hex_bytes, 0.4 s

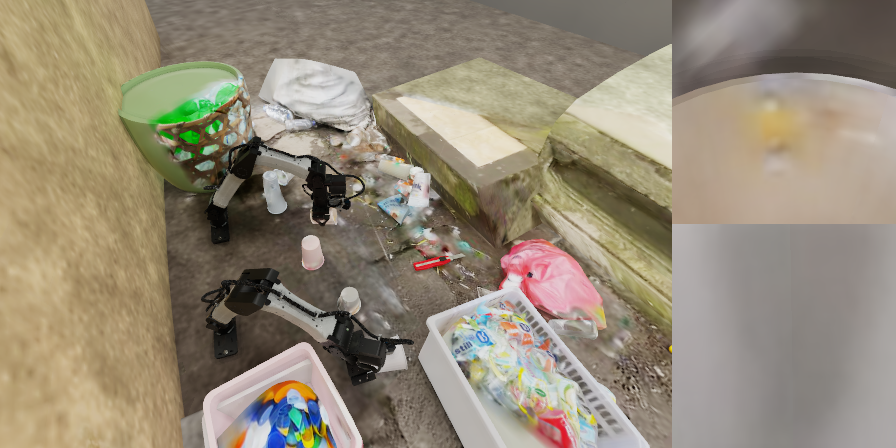R 79 1003 288, 31 95 6, 22 -1 -98, 94. L -57 979 855, 4 100 4, -5 4 -100, 78. Camera 1034, 0 77 64, 100 0 0

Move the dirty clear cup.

80080080080080080000B7F984089D7D37AA80F306
